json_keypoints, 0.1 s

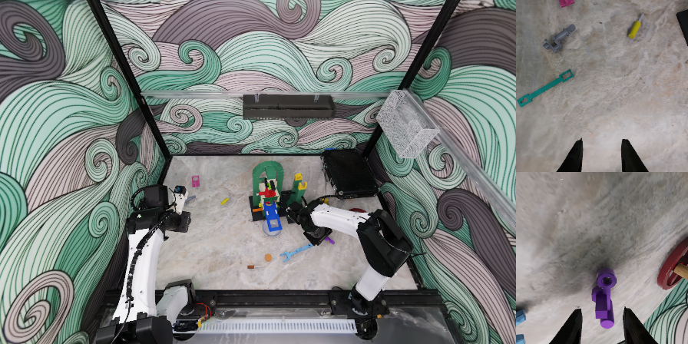R 239 -219 43, 15 -50 -85, 50 -71 51, 38. L 234 324 189, 47 -7 -88, -14 -99 0, 34. Camera -126 57 887, 64 0 -76, 0 -100 0
{"right": {"points": [221.4, -158.4, 144.7, 224.9, -198.4, 28.0, 253.6, -239.3, 57.3]}, "left": {"points": [177.6, 332.0, 294.6, 229.9, 297.1, 188.9, 237.6, 350.9, 188.9]}}

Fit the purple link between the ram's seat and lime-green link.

{"right": {"points": [219.1, -161.7, 138.2, 221.1, -202.6, 21.7, 251.4, -243.1, 51.2]}, "left": {"points": [177.5, 331.9, 294.6, 229.7, 296.9, 188.8, 237.4, 351.0, 188.8]}}
